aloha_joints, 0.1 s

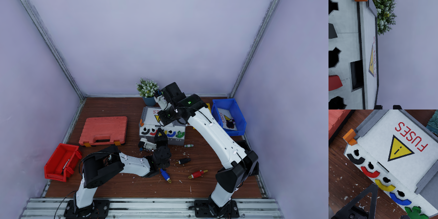R joints 36 97 110 -69 0 0, 329 -64 291, 45 33 -83, 59 -81 0, 32. L joints -65 119 60 57 -73 -91, 333 -35 164, 99 13 -1, 1 -1 100, 12. Camera -117 -69 877, 64 1 -77, 0 -100 -1
[-1.143, 2.085, 1.050, 0.995, -1.269, -1.591, 0.13, 0.636, 1.693, 1.924, -1.205, 0.004, -0.001, 0.35]

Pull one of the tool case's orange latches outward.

[-1.082, 1.799, 0.945, 0.653, -1.177, -1.680, 0.12, 0.636, 1.693, 1.924, -1.205, 0.004, -0.001, 0.35]
